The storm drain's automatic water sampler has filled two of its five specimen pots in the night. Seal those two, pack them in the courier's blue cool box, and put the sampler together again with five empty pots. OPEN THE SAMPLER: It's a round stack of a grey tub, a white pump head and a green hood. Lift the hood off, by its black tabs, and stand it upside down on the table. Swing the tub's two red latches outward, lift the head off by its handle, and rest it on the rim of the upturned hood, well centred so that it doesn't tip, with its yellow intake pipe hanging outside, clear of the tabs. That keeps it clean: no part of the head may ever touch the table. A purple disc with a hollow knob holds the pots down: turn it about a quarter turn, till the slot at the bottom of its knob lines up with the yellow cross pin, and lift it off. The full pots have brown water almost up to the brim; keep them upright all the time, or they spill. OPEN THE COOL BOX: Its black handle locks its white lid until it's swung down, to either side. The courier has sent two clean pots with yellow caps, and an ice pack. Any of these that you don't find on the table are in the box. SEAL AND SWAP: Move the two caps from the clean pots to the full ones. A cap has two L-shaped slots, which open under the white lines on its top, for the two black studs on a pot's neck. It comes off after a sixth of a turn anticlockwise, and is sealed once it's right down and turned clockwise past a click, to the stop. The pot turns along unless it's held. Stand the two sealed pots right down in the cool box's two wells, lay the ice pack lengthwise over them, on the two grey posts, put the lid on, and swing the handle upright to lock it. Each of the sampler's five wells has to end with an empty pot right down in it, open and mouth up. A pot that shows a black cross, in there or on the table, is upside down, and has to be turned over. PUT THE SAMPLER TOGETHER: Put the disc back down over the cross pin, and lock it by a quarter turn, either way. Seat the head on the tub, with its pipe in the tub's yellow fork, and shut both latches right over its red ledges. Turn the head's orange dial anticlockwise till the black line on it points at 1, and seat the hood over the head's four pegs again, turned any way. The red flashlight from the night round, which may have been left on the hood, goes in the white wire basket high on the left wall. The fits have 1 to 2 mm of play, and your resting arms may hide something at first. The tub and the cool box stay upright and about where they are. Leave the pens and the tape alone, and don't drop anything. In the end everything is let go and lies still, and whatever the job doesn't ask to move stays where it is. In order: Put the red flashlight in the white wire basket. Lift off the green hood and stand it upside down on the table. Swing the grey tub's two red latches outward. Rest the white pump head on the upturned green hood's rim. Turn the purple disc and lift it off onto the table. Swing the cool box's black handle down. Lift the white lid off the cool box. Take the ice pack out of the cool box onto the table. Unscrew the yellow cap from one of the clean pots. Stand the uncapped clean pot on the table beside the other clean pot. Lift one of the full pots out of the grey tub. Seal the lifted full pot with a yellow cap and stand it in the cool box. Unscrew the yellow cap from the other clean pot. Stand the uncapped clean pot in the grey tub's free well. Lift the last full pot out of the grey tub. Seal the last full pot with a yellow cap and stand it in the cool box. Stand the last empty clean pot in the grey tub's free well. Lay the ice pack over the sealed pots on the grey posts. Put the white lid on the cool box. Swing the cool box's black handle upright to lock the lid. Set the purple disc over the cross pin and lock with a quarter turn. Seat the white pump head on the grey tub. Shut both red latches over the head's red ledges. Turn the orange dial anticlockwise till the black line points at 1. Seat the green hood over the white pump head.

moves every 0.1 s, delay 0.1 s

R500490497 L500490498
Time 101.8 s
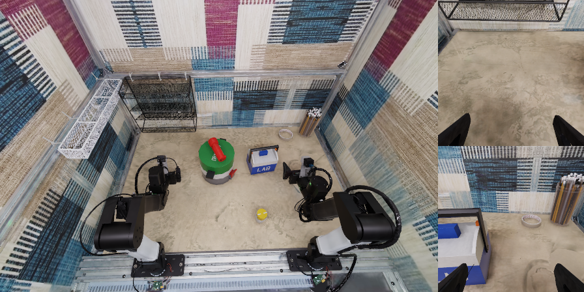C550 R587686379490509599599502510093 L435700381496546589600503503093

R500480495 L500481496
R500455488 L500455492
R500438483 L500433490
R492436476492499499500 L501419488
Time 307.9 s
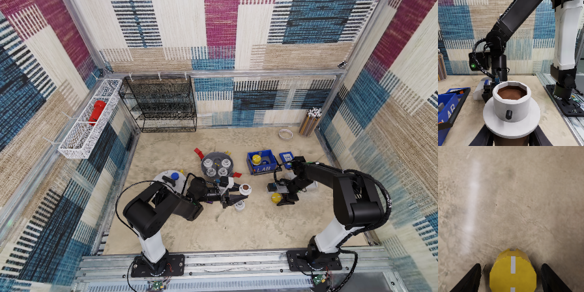C550 R566716346450586494488501599064 L527676336600495502502502400036

R500500503
R501500503
R501500503501500499479
R501500502501500499479
R501499502501500499473
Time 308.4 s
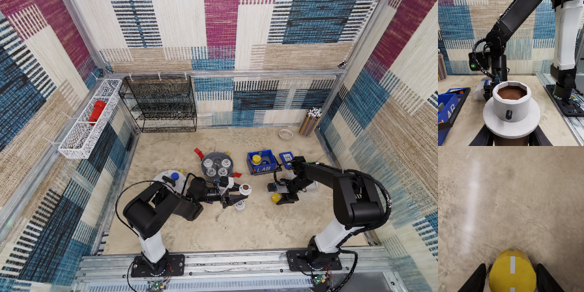C550 R566716346450586494488500599049 L527676336600495502502502400036

R501499502501500499483
R501498501500500499485
R501497502500500499485
R501489504504500499485
R501481507508500499490
R498468508511501500490
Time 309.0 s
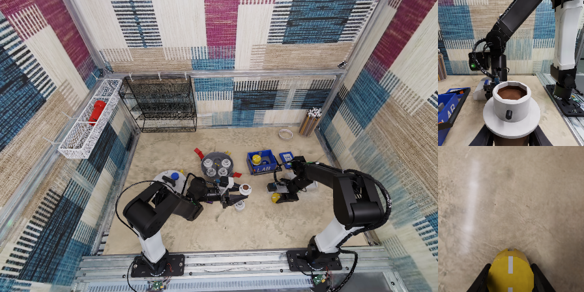C550 R566716346450587494488500599042 L527676336600495502502502400036

R496457508513501500490
R484439495509502501490
R474425483503503502490
R467415473499504502490
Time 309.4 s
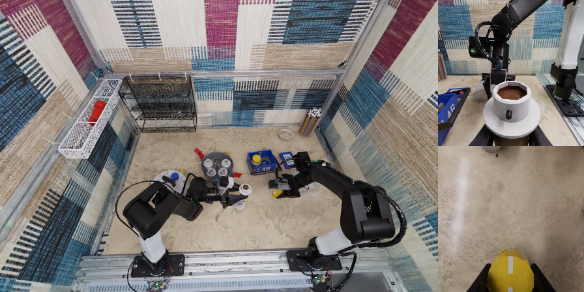C550 R564703348450586505488488599042 L527676336600495502502502400036

R467413467496506502490
R469417463493507502490
R471420460491508501490
R473421461491509501490
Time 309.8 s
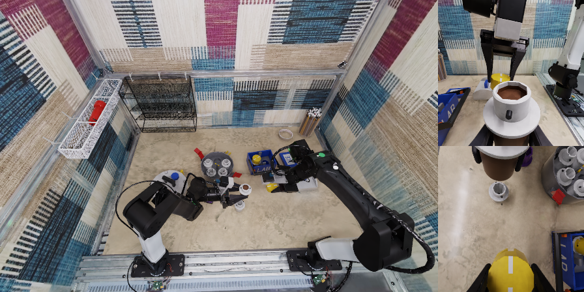C550 R551675341447584507488484598042 L527676336600495502502502400036

R473422461492510500490
R467443472492510500490
R460466485492510500490
R460498501492510498490
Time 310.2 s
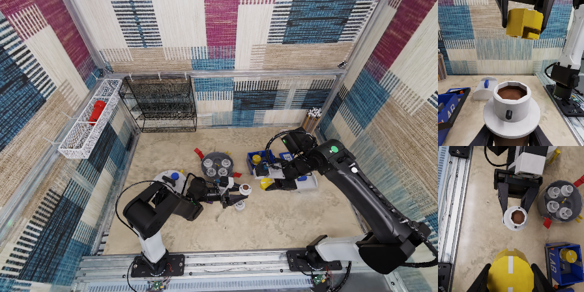C550 R538651331444583506491487599042 L527676336600495502502502400036

R462514513494510498490
R472514516499509500490
R477509516502507503490
R485507512503505504490
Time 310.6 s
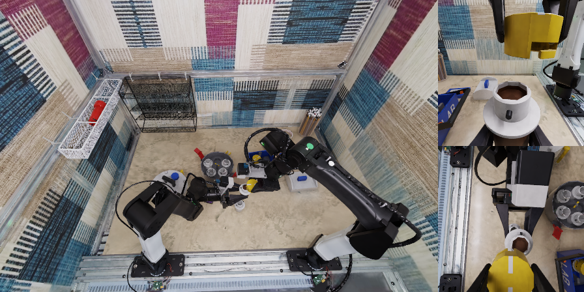C550 R528655332449586501496496600042 L527676336600495502502502400036

R490506509503503504490
R493504507503502503490
R494501506504501503490
R494497505504501503490
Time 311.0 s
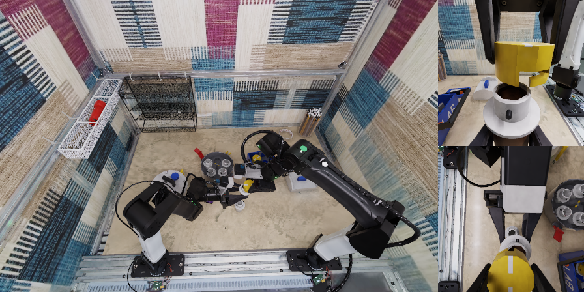C550 R526659334448586502499497600042 L527676336600495502502502400036

R495496504504501503490
R495495503504501503490
R496495503503501503490
R496495503503501503490
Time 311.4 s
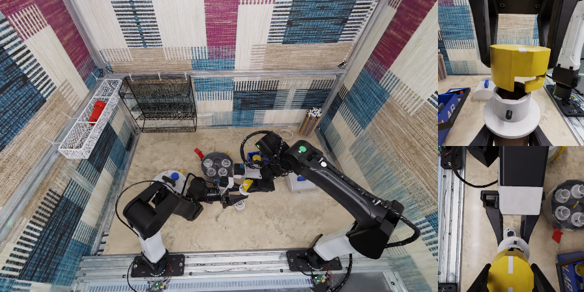C550 R526660334448585503499496600042 L527676336600495502502502400036

R497494502503500503490
R498495501502500502490
R500496500
R501496499
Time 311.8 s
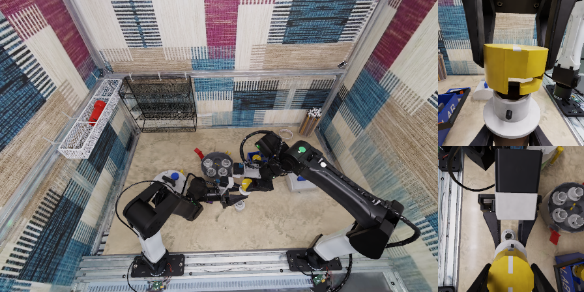C550 R525659335447585505499494600042 L527676336600495502502502400036

R501497499
hold
hold
hold
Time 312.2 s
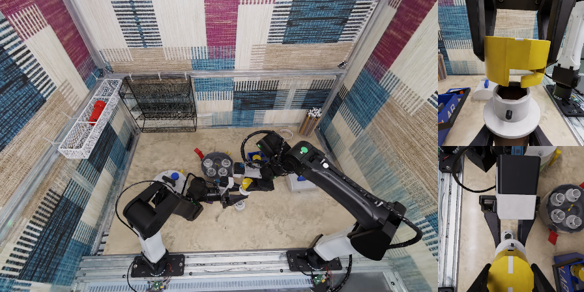C550 R525658335446584505499493600042 L527676336600495502502502400036

hold
R499505501499500499490
R498509502498500498490
R497514503496500497490
R496518504495500495490
R495521505494500495490
R495521505494500495490
R498518502496500497490
R500517499497500499490
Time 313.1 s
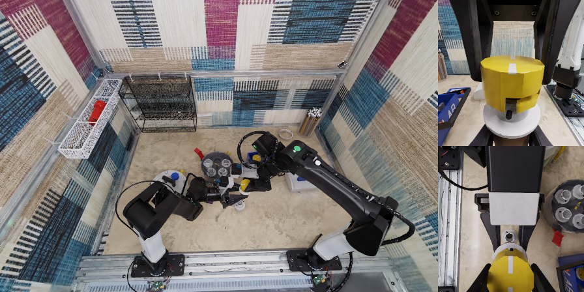C550 R524662336449586502499497600042 L527676336600495503503502400036

R500514499
R500510499 L500498500
R501505499 L500497500
R501504499 L500497500
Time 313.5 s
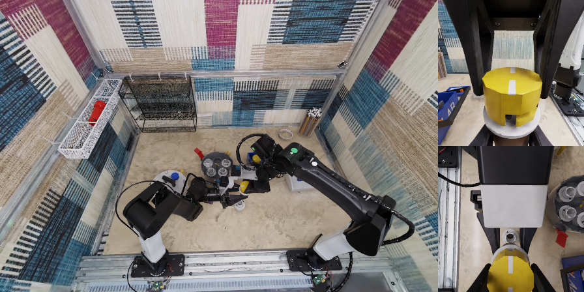C550 R524665336449586501500498600042 L527676336600496503503501400036

R500503499498505500490
R500503500498510500490
R500503500498517500490
R501502500499523499490
